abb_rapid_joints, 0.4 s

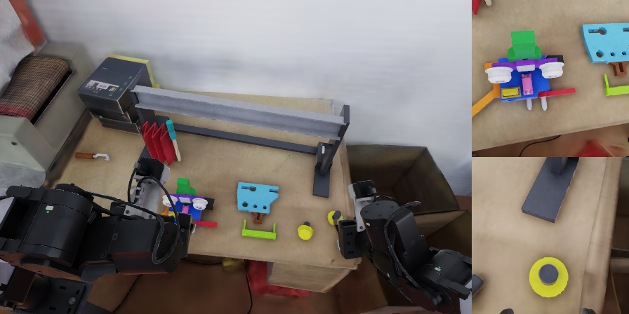R joints 42 63 25 -9 18 17, 243 -238 68, 67 22 -71, 31 -95 1, 43. L joints -82 81 70 -61 -35 -75, 140 120 179, 61 -15 -78, -8 -99 13, 91. Camera -49 -39 673, 57 10 -81, 17 -99 0
T_ROB_R: MoveAbsJ [42.2,63.3,25.0,-8.9,17.5,17.1], vmax, fine, tool0;
T_ROB_R: g_MoveTo 43.1;
T_ROB_L: MoveAbsJ [-82.5,81.4,69.8,-61.2,-35.4,-75.4], vmax, fine, tool0;
T_ROB_L: g_MoveTo 91.3;

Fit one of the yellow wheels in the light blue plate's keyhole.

T_ROB_R: MoveAbsJ [41.2,66.2,24.7,-3.8,16.6,16.2], vmax, fine, tool0;
T_ROB_R: g_MoveTo 43.4;
T_ROB_L: g_MoveTo 92.0;
